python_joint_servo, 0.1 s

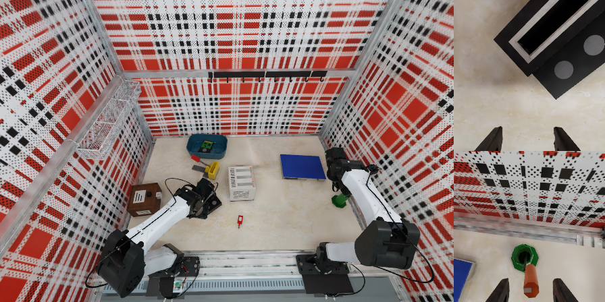R joints -6 77 66 -64 45 70, 252 -446 200, 13 -72 -68, -99 -16 -1, 38. L joints -32 68 45 -56 -12 -25, 198 218 86, 26 9 -96, -9 -99 -12, 44. Camera -138 87 896, 65 -1 -76, -1 -100 0
right.servo_j([-0.100, 1.347, 1.155, -1.113, 0.778, 1.217])
right.gripper.move(0.038)
left.servo_j([-0.558, 1.193, 0.782, -0.985, -0.209, -0.433])
left.gripper.move(0.044)

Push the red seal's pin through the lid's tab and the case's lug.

right.gripper.move(0.039)
left.servo_j([-0.864, 1.325, 0.786, -0.829, -0.226, -0.730])
left.gripper.move(0.045)
